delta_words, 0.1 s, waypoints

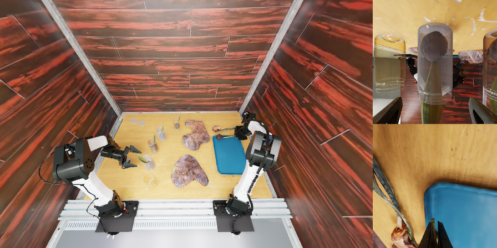R 374 746 496, -11 94 31, 3 32 -95, 9. L -308 687 287, 90 42 -7, 7 0 100, 83. Camera 797, -1 77 64, 100 1 0

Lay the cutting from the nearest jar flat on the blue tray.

R left 3 down 17 near 3 tipaway 0 close 9 L left 1 tipaway 0 open 1
